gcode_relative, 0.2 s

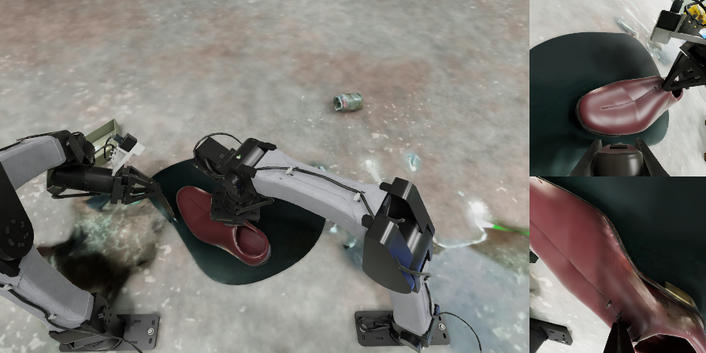R 225 64 89, -9 23 -97, -2 -97 -23, 0. L 301 246 108, 6 -89 -46, -71 -36 60, 31. Camera -4 1 724, 48 -3 -88, -1 -100 2

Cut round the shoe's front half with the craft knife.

T2 G91 G1 X9.5 Y3.3 Z0.5 A0.2 B0.2 C-0.8 S0.0
